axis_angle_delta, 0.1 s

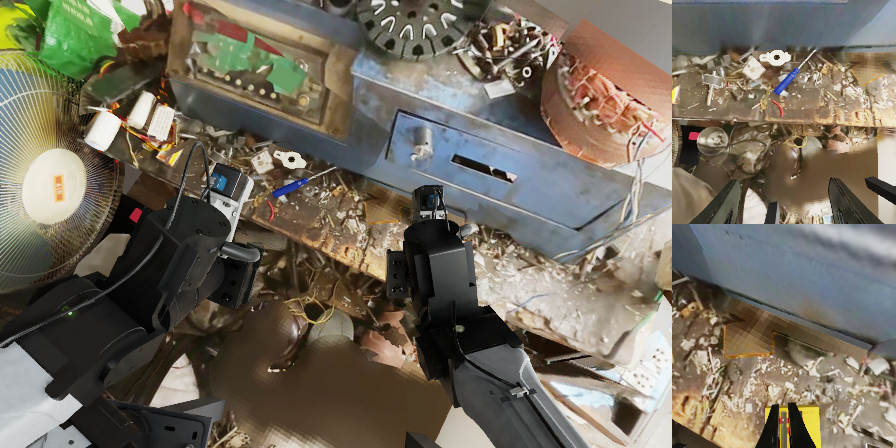R 316 -114 48, 62 13 -77, 20 -98 0, 8. L 259 118 138, 57 -13 -81, -23 -97 0, 63. Camera 135 -30 708, 28 5 -96, 16 -99 0

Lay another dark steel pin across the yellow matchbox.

right position: 0.1 -1.2 1.3; rotation: -0.19 -0.12 0.97 11.6; gripper: 0.9
left position: 0.0 0.0 0.0; rotation: -0.81 -0.23 0.54 0.1; gripper: 6.4
